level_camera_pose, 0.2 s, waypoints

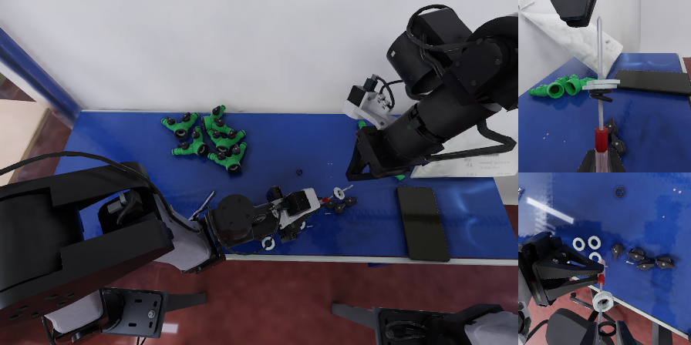R 150 377 176, -36 93 -4, 89 36 27, 14. L 99 471 154, 94 13 32, 30 13 -94, 10. Camera 549, -3 90 43, 100 4 0
R537594294464593496589536527014 L525618289594513532530513406010

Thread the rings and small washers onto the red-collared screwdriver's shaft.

R539590290462592499589537526008 L525618289594513532531513406000
